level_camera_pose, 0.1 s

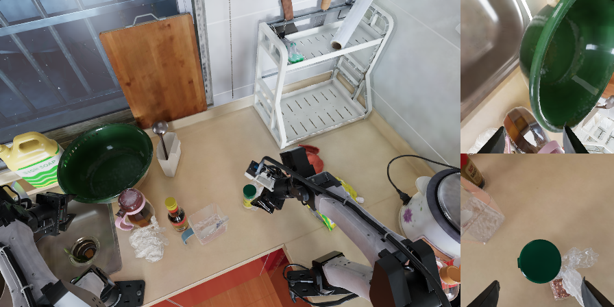R 77 757 360, -59 76 27, 42 1 91, 74. L -455 709 300, 12 77 62, 14 -63 76, 50. Camera 875, -1 83 55, 100 1 0
R519689340441576527542501591074 L386677325512577562514437576050

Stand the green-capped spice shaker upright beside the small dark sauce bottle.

R517693341441576527544502590073
